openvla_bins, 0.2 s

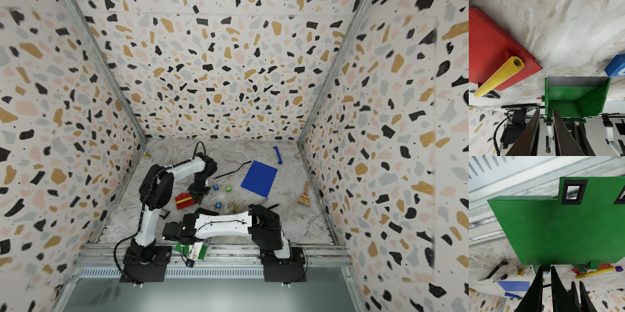R -138 352 731, 2 45 89, -96 -23 14, 12. L -188 240 844, -15 92 35, 97 21 -12, 20. Camera 872, 4 -64 -76

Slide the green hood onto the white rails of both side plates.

128 128 128 128 128 128 0 126 134 130 129 128 128 54
